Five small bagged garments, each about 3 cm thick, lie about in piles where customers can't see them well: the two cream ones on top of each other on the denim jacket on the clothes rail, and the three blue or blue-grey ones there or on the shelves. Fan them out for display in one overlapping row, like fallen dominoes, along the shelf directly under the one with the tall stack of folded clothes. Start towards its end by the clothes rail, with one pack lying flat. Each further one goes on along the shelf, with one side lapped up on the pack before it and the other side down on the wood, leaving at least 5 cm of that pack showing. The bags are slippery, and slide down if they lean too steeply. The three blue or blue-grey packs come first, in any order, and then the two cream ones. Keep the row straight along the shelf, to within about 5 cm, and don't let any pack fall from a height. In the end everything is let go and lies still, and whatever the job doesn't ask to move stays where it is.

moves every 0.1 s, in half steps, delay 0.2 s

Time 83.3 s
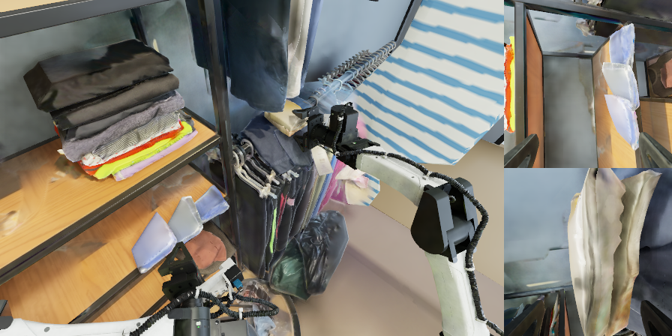C549 R535623412442525577515597480093 L461633300477528593519595476093

R474500506
R473496508507498504500
R476496505505498503500
R479494503505498503500
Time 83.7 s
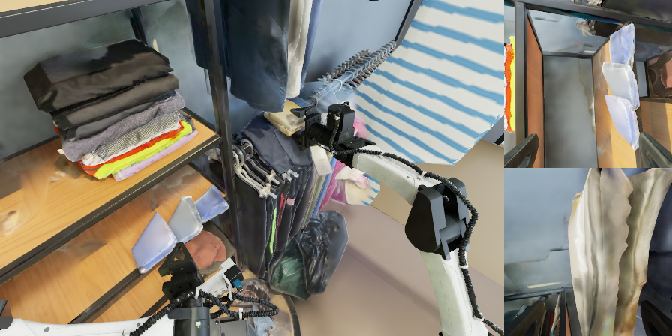C549 R533624414441525577514597480093 L461633300477528593519595476093

R481492502505498503500
R484496500
R484496500
R484494498
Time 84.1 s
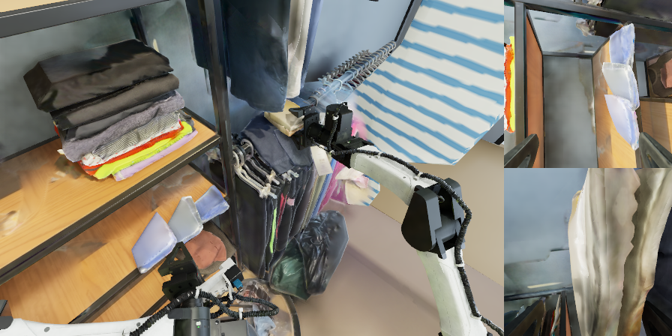C549 R532624415441524577514597481093 L461633300477528593519595476093

R486494499
R488496499
R488494497
R490494498
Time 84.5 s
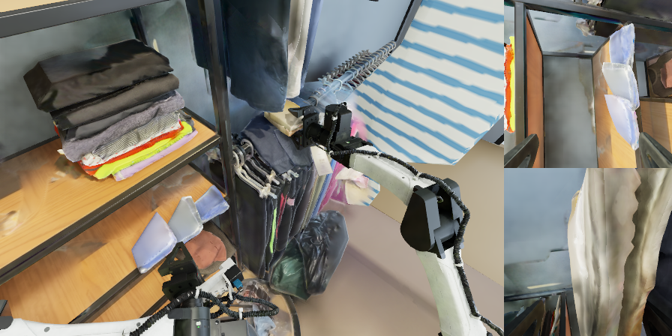C549 R531624415442524578514597481093 L461633300477528593519595476093

R500500500500500500500
R500500500
hold
hold
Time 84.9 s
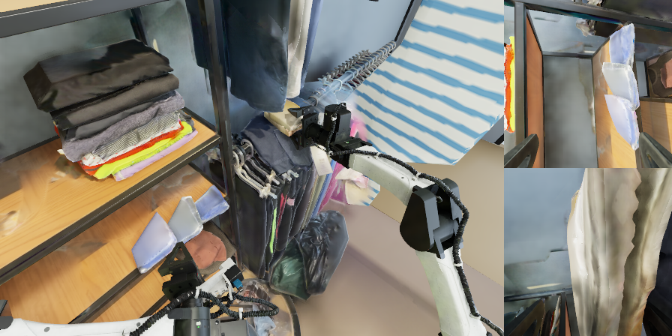C549 R531624415442523578514597481093 L461633300477528593519595476094

hold
R500498500
R500496498
R500492498
R500490498
R502488499
R500488498502500500500
R502488499
R502488499
R502488499
R502488499
R500488498
R502488499
R502488499
R502488499
R502488499
R502490499
R502488499
R502490499
R502490499
R500490498
R502490499
R502490499
R500490498
R500490498
R500492498
R500492498
R500492498
R500492498
R500492498
R500492498
R500492498
R500492498
R503494497
R503494497
R505496495
R506496493498500500500
R506498493
R505498495
R503500495
R503500495
R503500495
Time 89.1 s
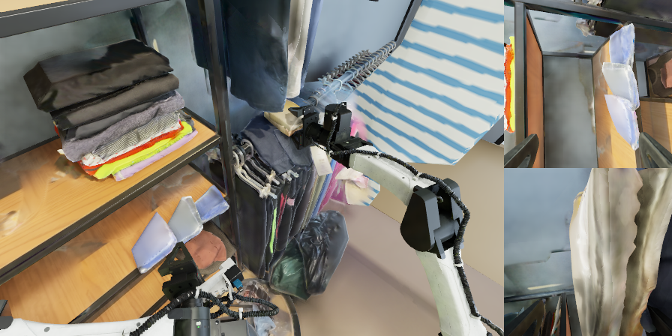C549 R532623415443523578514597481093 L461633300477528593519595476094

R503500495
R503502497
R502510499
R502516500
